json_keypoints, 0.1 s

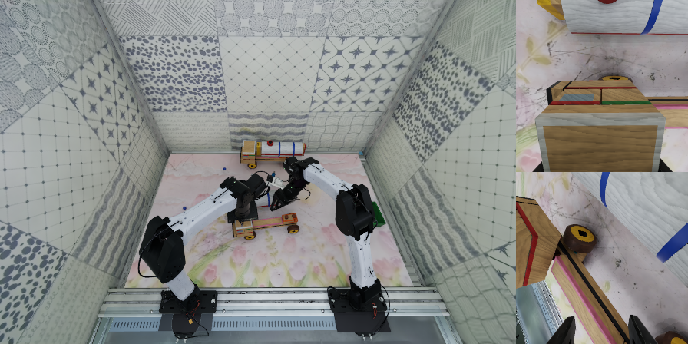R 334 -22 101, -31 59 -75, 55 -53 -64, 42. L 265 112 140, 17 2 -99, 14 -99 1, 63. Camera -112 59 894, 63 -1 -78, -1 -100 0
{"right": {"points": [371.1, -93.2, 190.8, 317.0, -6.1, 121.1, 351.3, -38.9, 81.1]}, "left": {"points": [245.3, 110.0, 257.9, 270.9, 71.0, 139.8, 259.6, 153.3, 139.3]}}

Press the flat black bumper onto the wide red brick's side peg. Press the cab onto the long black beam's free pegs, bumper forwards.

{"right": {"points": [371.2, -93.2, 190.5, 317.2, -5.9, 120.9, 351.6, -38.8, 80.8]}, "left": {"points": [245.9, 109.2, 258.6, 269.4, 89.7, 140.7, 263.8, 131.7, 140.2]}}
